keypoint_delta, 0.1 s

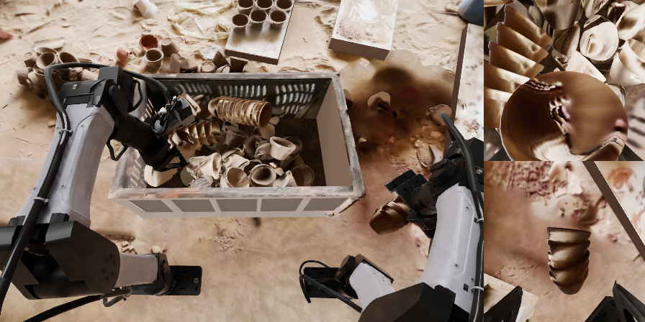R 371 628 160, 20 98 10, 49 -1 -87, 90. L -180 562 278, 41 91 7, 58 -20 -79, 71. Camera 748, -3 91 41, 100 4 0

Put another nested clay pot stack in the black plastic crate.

R500502499499500503503498496 L500500500476508532523492468
